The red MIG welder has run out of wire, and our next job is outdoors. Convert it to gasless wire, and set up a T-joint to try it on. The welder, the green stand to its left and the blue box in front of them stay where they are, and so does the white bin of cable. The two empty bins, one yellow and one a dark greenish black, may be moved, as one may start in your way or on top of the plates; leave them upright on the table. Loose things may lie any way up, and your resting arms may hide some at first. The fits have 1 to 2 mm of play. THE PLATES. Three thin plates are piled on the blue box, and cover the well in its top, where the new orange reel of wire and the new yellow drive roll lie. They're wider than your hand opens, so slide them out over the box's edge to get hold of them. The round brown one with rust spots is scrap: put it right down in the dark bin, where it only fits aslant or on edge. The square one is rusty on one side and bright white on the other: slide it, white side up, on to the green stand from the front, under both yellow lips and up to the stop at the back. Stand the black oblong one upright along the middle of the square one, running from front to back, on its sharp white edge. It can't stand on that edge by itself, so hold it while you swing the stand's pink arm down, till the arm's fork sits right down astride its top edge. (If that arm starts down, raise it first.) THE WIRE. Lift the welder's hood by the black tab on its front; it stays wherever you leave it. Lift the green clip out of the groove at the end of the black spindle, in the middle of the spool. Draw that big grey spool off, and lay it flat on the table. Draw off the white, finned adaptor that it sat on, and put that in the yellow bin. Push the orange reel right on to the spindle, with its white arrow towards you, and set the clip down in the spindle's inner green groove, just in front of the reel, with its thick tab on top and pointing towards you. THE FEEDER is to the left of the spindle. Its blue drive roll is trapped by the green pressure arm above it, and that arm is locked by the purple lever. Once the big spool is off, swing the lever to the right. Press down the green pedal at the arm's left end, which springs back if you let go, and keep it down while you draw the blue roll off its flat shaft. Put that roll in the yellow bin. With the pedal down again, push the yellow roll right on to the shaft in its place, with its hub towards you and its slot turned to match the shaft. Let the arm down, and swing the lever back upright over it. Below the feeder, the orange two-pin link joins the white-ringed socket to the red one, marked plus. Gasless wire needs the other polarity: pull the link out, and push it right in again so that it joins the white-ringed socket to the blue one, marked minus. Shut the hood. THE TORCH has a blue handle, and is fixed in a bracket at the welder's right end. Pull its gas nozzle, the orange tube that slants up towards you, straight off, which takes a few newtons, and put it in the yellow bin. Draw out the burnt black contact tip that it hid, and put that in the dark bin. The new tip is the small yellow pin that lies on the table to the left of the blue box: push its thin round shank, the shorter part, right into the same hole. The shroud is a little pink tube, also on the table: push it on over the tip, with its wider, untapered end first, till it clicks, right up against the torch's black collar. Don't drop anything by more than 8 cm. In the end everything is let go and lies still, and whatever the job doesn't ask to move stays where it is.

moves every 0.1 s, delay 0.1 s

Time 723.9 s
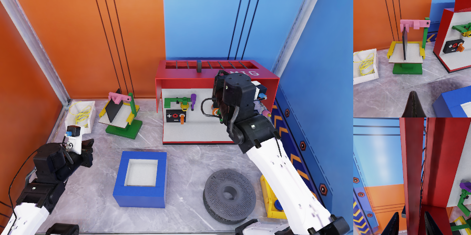C550 R532606377498513599500599487036 L420662353523534591597500475000

R499511492
R498522485
R499533476
R499537470
R500527478
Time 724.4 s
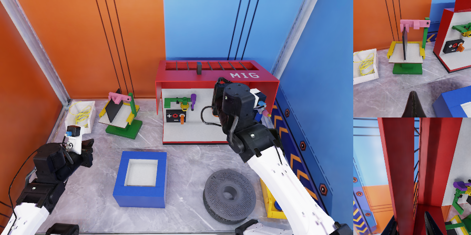C550 R532612372498513599500599487036 L420662353523534591597500475000

R500530481
R500535481500500501500
R500536483
R500541483
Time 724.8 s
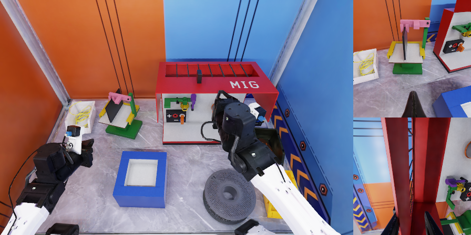C550 R532617366498510599500599490036 L420662353523534591597500475000

R499542484
R499540486
R500545487498501500500
R500548488
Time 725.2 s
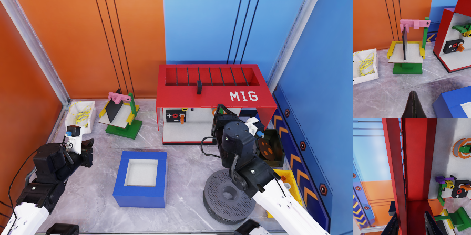C550 R533627359497509600499600491036 L420662353523534591597500475000

R500547489
R500550491496501499500
R500551492496501499500
R500551493495500499500
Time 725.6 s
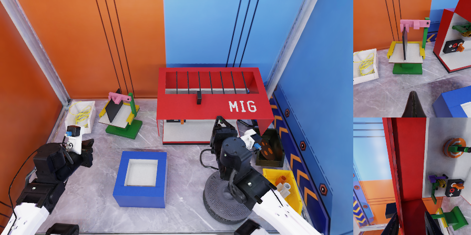C550 R533637355497508600499600492036 L420662353523534591597500475000

R499555494491500499500
R499555495489500499500
R499553496488500500500
R500559498486500499500
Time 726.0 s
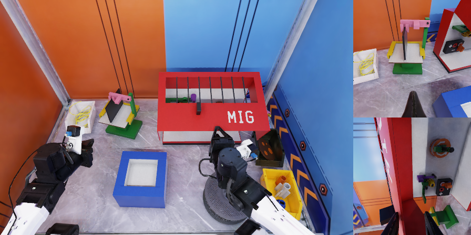C550 R533649353498511599498599489036 L420662353523534591597500475000

R501562500484500499500
R500562500483500498500
R499565503481499498500
R500566505481499498500
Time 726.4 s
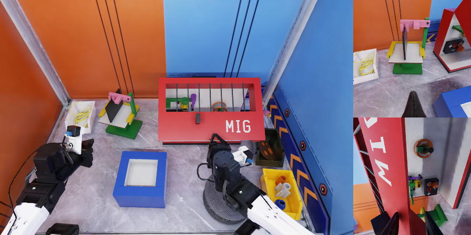C550 R532659354498519598498598481036 L420662353523534591597500475000

R500563504482498498500
R500563506482498499500
R499558509483498500500
R498549509485498502500
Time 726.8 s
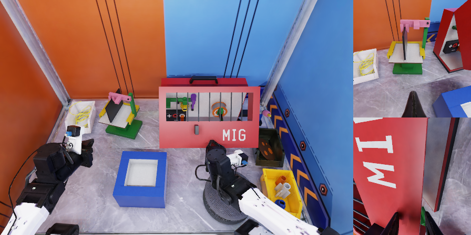C550 R532676358500537593501593463036 L420662353523534591597500475000

R498545516487498502500
R497539523488498503500
R497528520492498503500
R495517526494498503500
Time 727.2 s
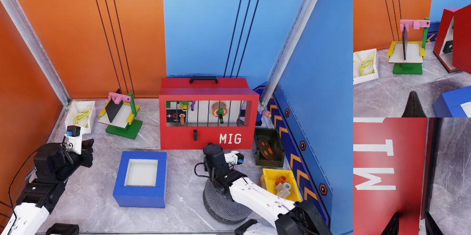C550 R533690363501550587502587450036 L420662353523534591597500475000

R495507531497497503500
R495504529498498503500
R496503526498497502500
R495503522498497502500
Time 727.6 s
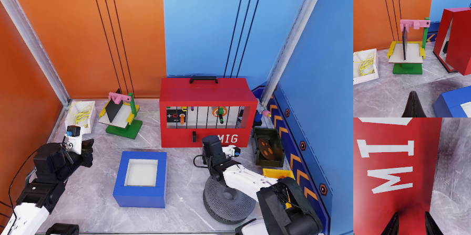C550 R533694372501555584501584445036 L420662353523534591597500475000

R496501518498497502500
R497504516498498502500
R497505513
R498506513
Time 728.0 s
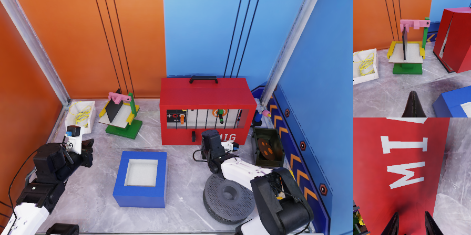C550 R532695377500556583501583444036 L420662353523534591597500475000

R498505512499499501500
R498503510
R498503510500498501500
R498503510
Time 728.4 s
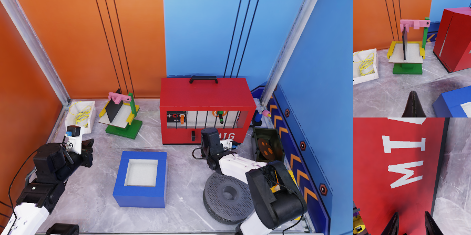C550 R532698381500558581501581442036 L420662353523534591597500475000

R498503510500498501500
R498502509
R498501506
R498499504
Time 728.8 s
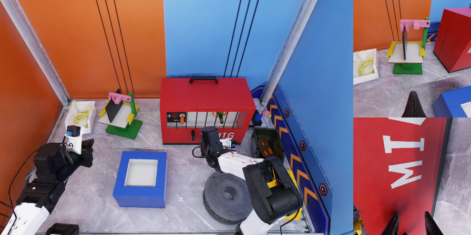C550 R532699383500559581502581441036 L420662353523534591597500475000

R498499503
R498498503
R498499503
R498498503
R498498503
